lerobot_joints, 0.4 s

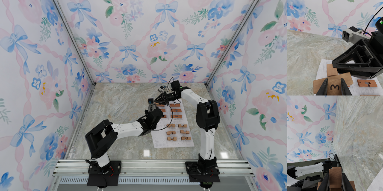R joints 16 124 99 -43 -72 19, 403 -25 165, -15 95 -28, 11 -27 -96, 18. L joints -56 98 56 20 -45 -31, 354 -9 183, 95 -15 -27, -8 -96 25, 18. Camera -123 67 879, 63 0 -78, 0 -100 1
{"right_j1.pos": 15.9, "right_j2.pos": 124.3, "right_j3.pos": 99.3, "right_j4.pos": -43.0, "right_j5.pos": -72.4, "right_j6.pos": 18.8, "right_grip.pos": 19, "left_j1.pos": -56.2, "left_j2.pos": 97.7, "left_j3.pos": 56.2, "left_j4.pos": 19.7, "left_j5.pos": -45.3, "left_j6.pos": -31.0, "left_grip.pos": 19}

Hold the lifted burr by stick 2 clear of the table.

{"right_j1.pos": 15.7, "right_j2.pos": 124.2, "right_j3.pos": 99.3, "right_j4.pos": -43.6, "right_j5.pos": -71.9, "right_j6.pos": 18.6, "right_grip.pos": 5, "left_j1.pos": -56.5, "left_j2.pos": 98.8, "left_j3.pos": 58.0, "left_j4.pos": 17.8, "left_j5.pos": -46.2, "left_j6.pos": -32.0, "left_grip.pos": 41}
